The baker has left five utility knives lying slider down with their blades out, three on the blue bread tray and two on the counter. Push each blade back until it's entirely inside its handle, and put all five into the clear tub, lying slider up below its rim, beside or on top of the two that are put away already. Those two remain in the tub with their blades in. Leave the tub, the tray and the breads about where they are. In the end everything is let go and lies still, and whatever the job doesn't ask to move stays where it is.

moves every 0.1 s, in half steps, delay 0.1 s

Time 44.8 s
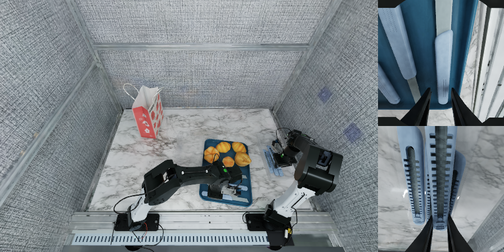C550 R627714354499600497600501509024 L532714316500600500483500401038

L498522502
L500516502
L500512502
L500512502
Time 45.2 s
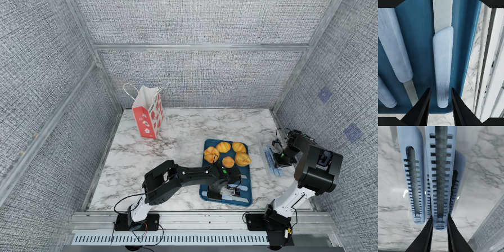C550 R627714354499600497600501509024 L532716316500600501483500401038

L498512502
L498512502
L498510500
L498506500
hold
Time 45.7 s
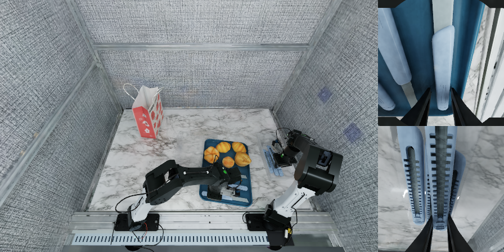C550 R627714354499600497600501509024 L532717316499600500483500402038

hold
hold
R500500500500502502514 L500500500498500502462
R500500500500500502507 L500500500500500502462
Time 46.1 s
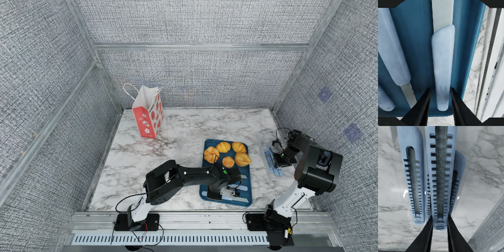C550 R627714354499600497600501509024 L531718316499600500483500402031

R500500500500500502506 L500500500500500502478
L502500500500498500478
L502500500498498500477
hold
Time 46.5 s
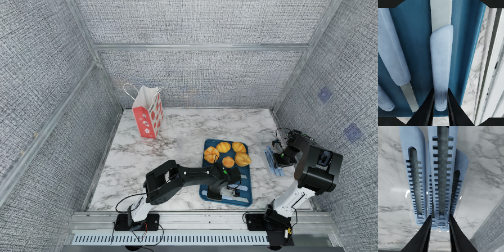C550 R627714354499600497600501509031 L531718316499600500483500402023

hold
R493480489495500503500 L490488511497496506490
R487460478489500507500 L481476520497494510490
R487414478491502507500 L495432534495484505490
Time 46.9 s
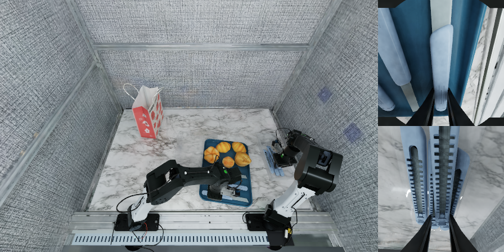C550 R627712353498600495600503509031 L531717317497600499484499401023

R486374482493502505500 L510392542496478497490
R466350509513498506500 L529364540489448464490
R441342530531494506500 L532362531480420439490
R393378546558490516500 L507382523468402425490
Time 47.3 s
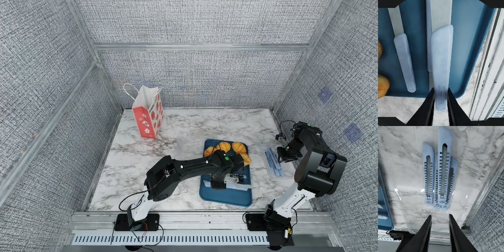C550 R625693356497600500599503511031 L534703326506600497504496400023

R357412557579488527500 L506384527464396410490
R341438553587484540500 L508396531461400406490
R341444557592482547500 L511404538457404401490
R346438563594476551500 L514406542453414401490
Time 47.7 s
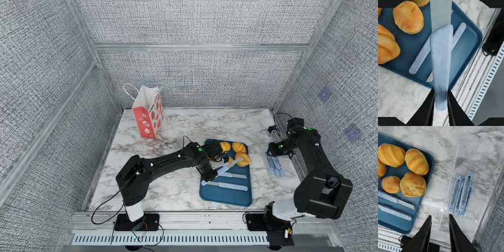C550 R601684359480593532596512524031 L527693330543590494550471418023

R346432563593468555500 L512404546454424397490
R344426561591458557500 L511396548456436397490
R345422555589450559500 L506392547460446397490
R344418549585442558500 L502386545463460400490
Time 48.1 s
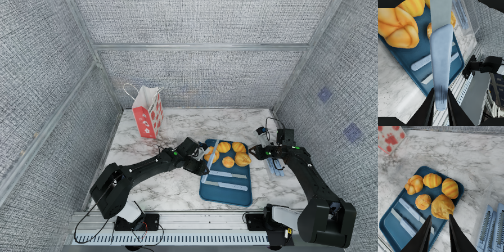C550 R580683363454571553587523544031 L523690336572570499561437452023

R343412543585436558500 L496384542467472403490
R342408534581428556500 L491384537471486407490
R343412527579422555500 L485384532476496412490
R346412517576414551500 L480390528479506420490
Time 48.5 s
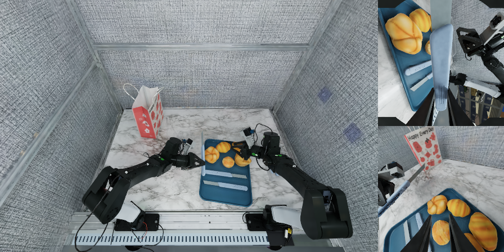C550 R556681368422539549560527575031 L519684344592539506539410483023

R350414507574410549500 L475404521480516429490
R364420505567416542500 L474416515486520443490
R384422508560426535500 L475426509492524456490
R420432507547448525500 L482438501502520470490
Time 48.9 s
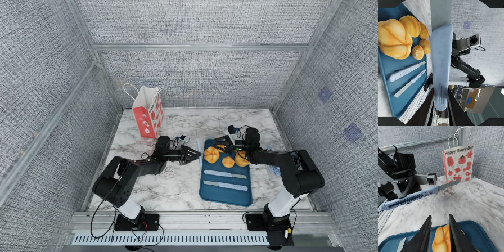C550 R532680373402512517519519596031 L515678352599512504512401503023

R449452505534466517500 L488450500507516479490
R476468497521482511500 L494454497512510486490
R490476497515492506500 L497454495516508488490
R499478496511498506500 L497458494518506490490
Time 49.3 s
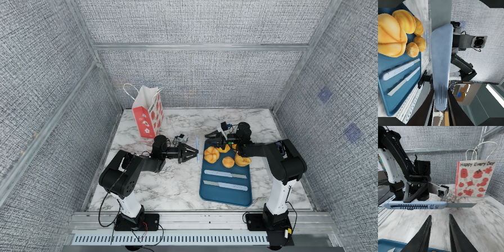C550 R522675375400503499499507600031 L513676353600504499504401509023

R500478500510500503500 L499462494518506490490
R500480500510500503500 L499464496517504492490
R500482500510500503500 L499466496517504492490
R500482500510500503500 L499470496517502494490
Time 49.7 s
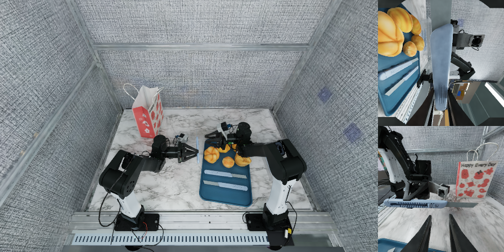C550 R522675374400502498498506600031 L513675353600503497503400508023

R500484502508500503500 L499476496513502496490
R500488502 L499482496510500497490
R500492500 L498484498508500497490
R500496500 L498488500
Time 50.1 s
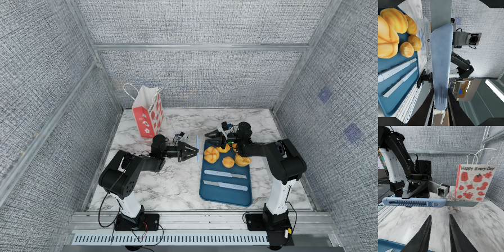C550 R522673375400501498498502600031 L513672353600501496501400503023

L500496500
hold
hold
hold
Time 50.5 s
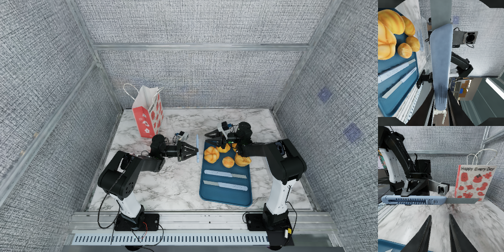C550 R522673375400501498498502600031 L513671352600500496500400501023

R491498495498500500470
R481498489498500500470
R458498482498500500489
R437498477
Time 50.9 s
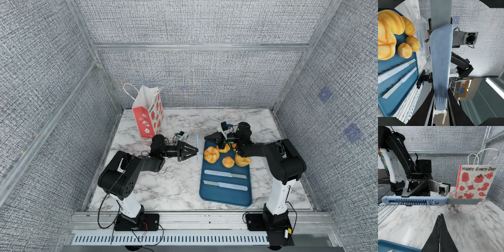C550 R520673373400501496496502600000 L513671352600500496500400501023

R439498485
R454498500498506500500
R477498509498508500500
R483498506 L503502496
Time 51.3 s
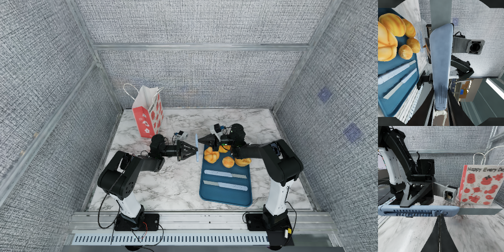C550 R513672371400501496496503600000 L512671354600500499500400500023

R485500504 L503504494
R486500502 L503504492
R487500494 L503502492
R488500488 L503502492
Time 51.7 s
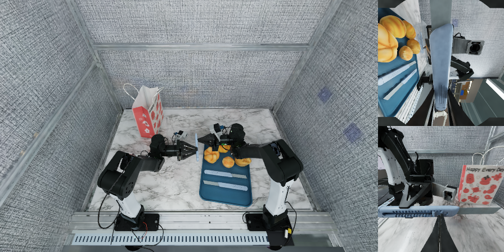C550 R513672371400501497497503600000 L512671354600500499500400500023

R490500472 L503502492
R490500454 L503502492
R493500432 L503502492
R492500416 L503502496
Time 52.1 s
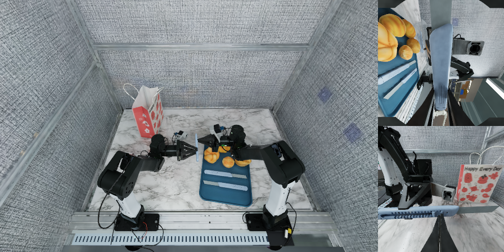C550 R513672369400502503503504600000 L512671353600500496500400500023

R492500400502490500500 L502502502
R489498393502488500500 L501502508
R491498392502488500500 L501502508
R492496396504488501500 L501502508498494502490
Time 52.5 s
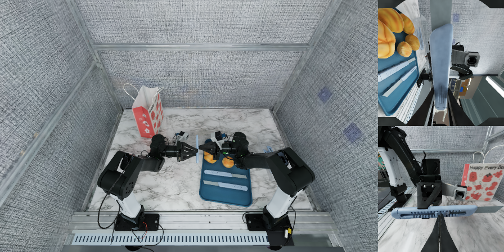C550 R514673359400502503504505600000 L512671352600500494500400500023

R493496402504488501500 L501502510498494502490
R494496410506488503500 L498502512498494500490
R494496426506490503500 L498502512498494500490
R494498439506490503500 L498502512498494500490
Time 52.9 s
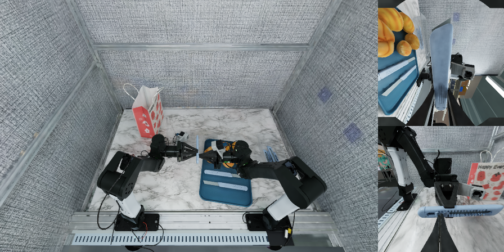C550 R514672347400503503503505600000 L512671351600500494500400501023

R494496455506490503500 L498502512500494500490
R495496465506490503500 L498502512500494500490
R500496470504490503500 L498502512500494500490
R504496468504490501500 L498502512500494500490
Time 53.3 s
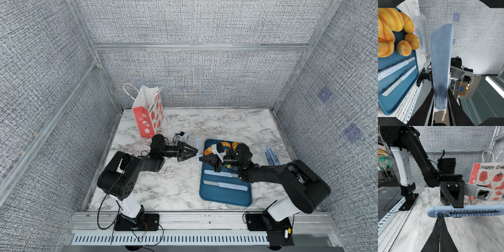C550 R514672344400503503503505600000 L512671351600500494500400501023

R518498470504488501500 L499502510
R530498472504488501500 L499502506
R529502478478488501500
R523506481449490501500 L499502496
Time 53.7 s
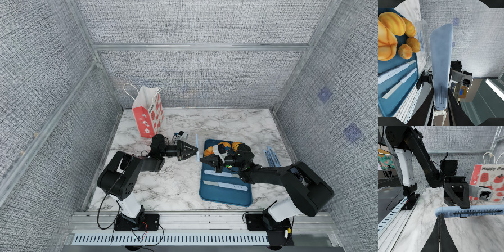C550 R515671342400502501501505600000 L513671354600501499501400501023

R513508496409496499500 L498498488502508500490
R506510503381498500500 L498496486502508500490
R505510509361498499540 L498496488502508500490
R504510515351500497540 L500496488502508500490
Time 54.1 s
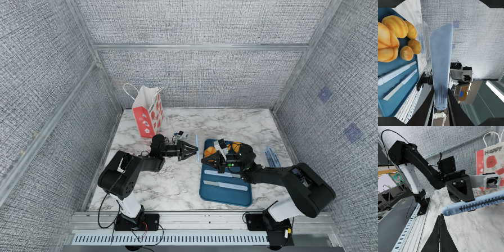C550 R516671340400501498498544590008 L513672354600501500501400502023

R503508519347500497531 L499496490502506500490
R503506521347500499507 L499496494
R503510519361500497500 L498496498
R504512515379500497500 L498496498
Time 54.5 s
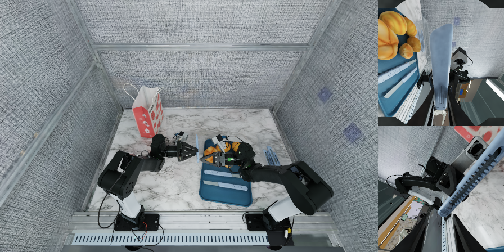C550 R516671341400500498499595531046 L513672353600501497501400502023

R505508511419500499500 L500494500
R505508509452500499500 L500494500
R505508507476500499500 L500494500
R505506507490500499500
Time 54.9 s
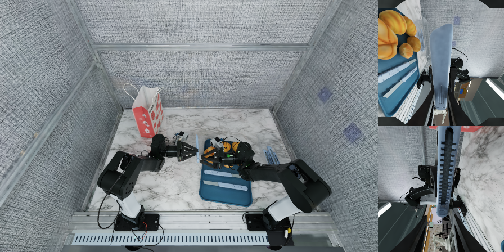C550 R516671341400500498500600498046 L513671353600501497501400501023

R507506507
R505506507
R503506505
hold
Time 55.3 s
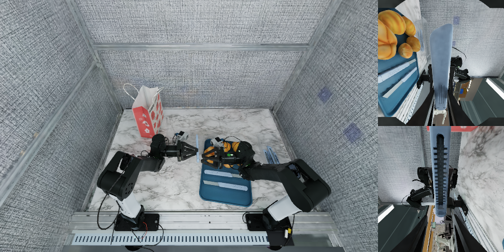C550 R516671342400500498500600496046 L513671353600501497501400501023

hold
hold
hold
R485500504504502501500
R471500506
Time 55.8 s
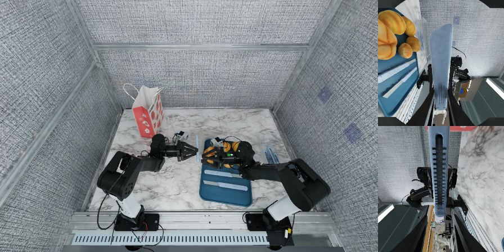C550 R516672343400500498500600496046 L513671353600501497501400501023

R459500504
R458500500504500501500
R470498500
R480498501
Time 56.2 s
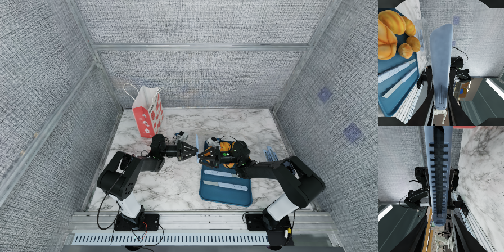C550 R511672343400500496500600497046 L513671353600501497501400501023

R490498503
R492500501
R494502501500502500460
R496502501500502500460
